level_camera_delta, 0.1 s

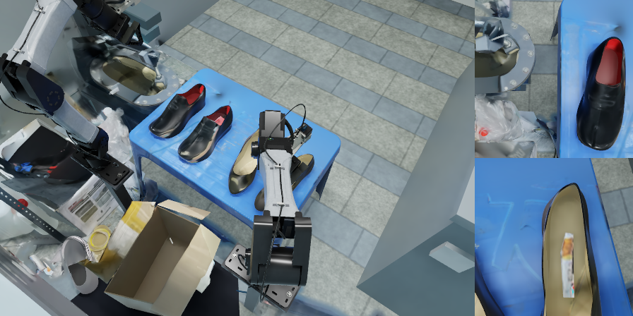R 154 798 502, 38 84 40, 68 4 -73, 91. L -307 625 822, 29 87 40, 83 -2 -56, 92. Camera 943, 2 84 54, 100 -2 0

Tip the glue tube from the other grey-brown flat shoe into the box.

R503517486493497499501 L500500500500500500500
